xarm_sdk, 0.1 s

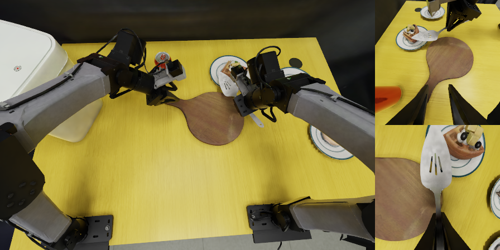R 366 -231 82, 38 0 -93, 39 -91 16, 11. L 388 4 125, 6 -75 -66, -100 -9 1, 40. Camera 94 -5 612, 35 -5 -93, -6 -100 3
right.set_servo_cartesian([366.0, -231.3, 82.3, 170.3, -20.0, 26.6])
right.set_gripper_position(97)
left.set_servo_cartesian([387.8, 4.1, 124.8, 178.8, -48.9, -84.0])
left.set_gripper_position(371)

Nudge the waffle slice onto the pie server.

right.set_servo_cartesian([356.7, -197.5, 81.8, 172.3, -28.6, 21.4])
right.set_gripper_position(0)
left.set_servo_cartesian([387.8, 4.1, 124.9, 178.7, -48.8, -83.9])
left.set_gripper_position(365)
